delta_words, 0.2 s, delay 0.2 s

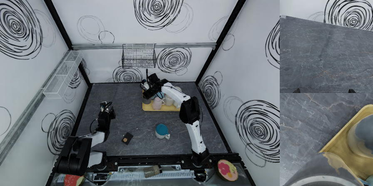R 66 748 616, -37 87 33, 73 4 69, 79. L -234 745 475, -8 28 96, 98 -14 12, 50. Camera 875, 0 76 65, 100 0 0

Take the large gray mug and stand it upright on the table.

R left 23 up 64 near 1 cw 1 tipleft 7 close 42 L right 24 up 13 near 2 tipnear 5 cw 8 tipright 13 close 5
